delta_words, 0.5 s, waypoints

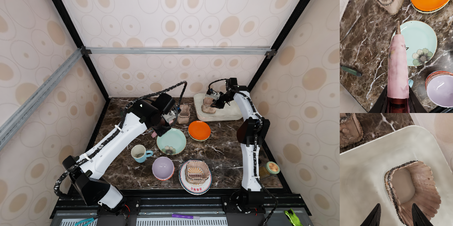R 315 672 644, -36 84 41, 44 -23 87, 44. L -34 537 357, 11 90 42, 60 27 -75, 23. Camera 794, 1 77 64, 100 -1 0

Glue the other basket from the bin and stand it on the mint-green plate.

R left 18 down 36 away 16 cw 1 open 1 L right 0 close 23
